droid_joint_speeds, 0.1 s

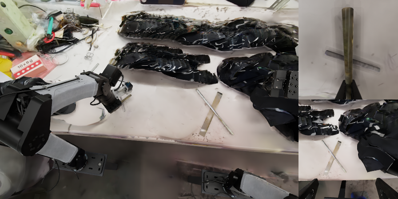R joints -12 76 97 -83 -7 -12, 279 -338 313, 48 2 -88, 4 -100 0, 95. L joints -18 94 49 -41 2 25, 256 214 17, 5 -5 -100, -68 -74 0, 9. Camera -1 3 733, 40 7 -91, 15 -99 -1

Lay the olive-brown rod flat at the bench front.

[0.00, 0.00, 0.00, 0.00, 0.00, 0.00, 0.00, -0.01, -0.02, -0.03, 0.06, -0.01, -0.01, 1.00]
